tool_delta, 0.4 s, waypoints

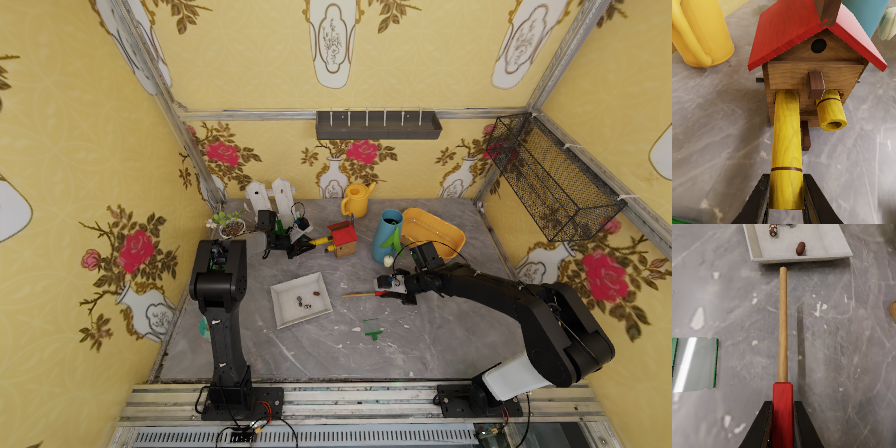R 144 741 338, -70 71 8, -7 -18 98, 14. L -98 748 531, 82 50 28, 32 0 -95, 21. Camera 802, -1 77 64, 100 1 0

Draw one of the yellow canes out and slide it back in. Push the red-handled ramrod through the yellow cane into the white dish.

R500500500500500500486 L505499506500501500479
